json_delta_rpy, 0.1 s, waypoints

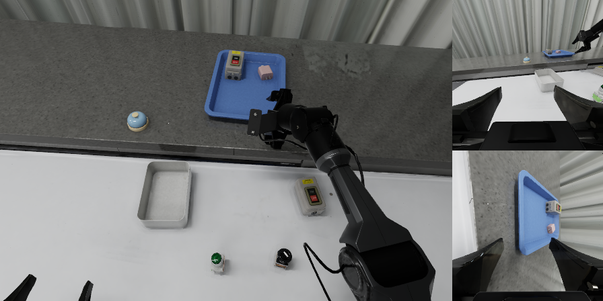R 595 -137 181, 73 26 -63, 67 -11 73, 79. L 183 274 163, 99 -8 -13, -9 -99 -8, 100. Camera 119 -33 689, 58 1 -82, 2 -100 0

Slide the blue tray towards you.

{"right": {"position": {"x": -4.9, "y": -0.7, "z": 31.0}, "rotation": {"roll": 0.9, "pitch": -3.3, "yaw": 0.0}}}
